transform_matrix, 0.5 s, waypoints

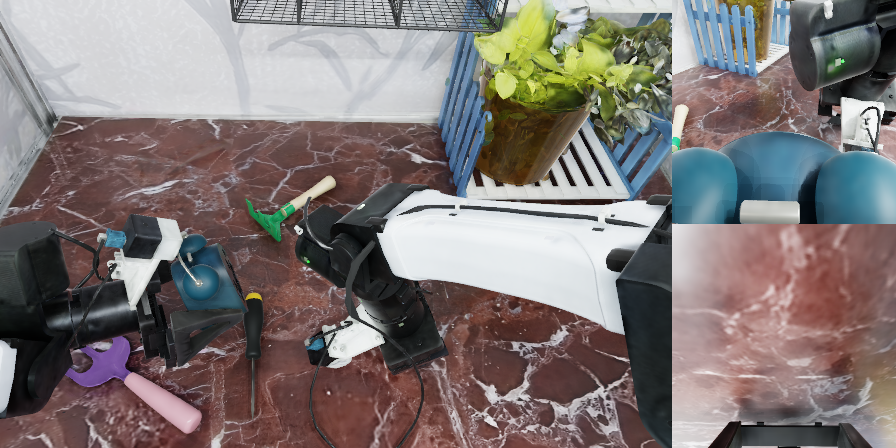R 293 -72 19, 10 -34 -94, 97 26 1, 57. L 310 163 115, 41 -89 -20, -90 -43 4, 88. Camera 25 37 570, 64 -1 -77, 0 -100 2
right matrix: -0.237 0.966 0.102 0.293 0.905 0.258 -0.338 -0.072 -0.353 0.013 -0.935 0.019; gripper: 0.057
left matrix: 0.124 -0.903 0.411 0.310 -0.168 -0.427 -0.888 0.163 0.978 0.041 -0.205 0.115; gripper: 0.088

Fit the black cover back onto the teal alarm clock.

right matrix: -0.241 0.966 0.096 0.289 0.899 0.259 -0.352 -0.075 -0.365 0.001 -0.931 0.034; gripper: 0.055
left matrix: 0.122 -0.904 0.410 0.310 -0.169 -0.426 -0.889 0.163 0.978 0.040 -0.205 0.115; gripper: 0.070
